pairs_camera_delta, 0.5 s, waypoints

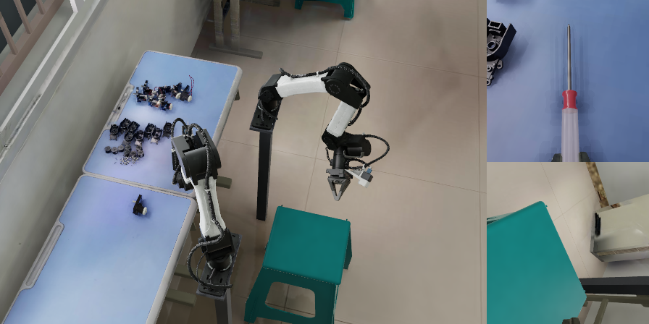R 321 120 1867, -13 98 -17, -47 -21 -86, 0. L -181 -37 1816, -8 -37 92, 100 -6 6, 10. Camera 1605, 0 -59 -81

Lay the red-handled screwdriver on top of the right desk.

R: position x=+0 y=+0 z=+0 | L: position x=-1 y=-1 z=+0 rotation rx=-0.2 ry=+0.6 rz=-0.4 grip=+36
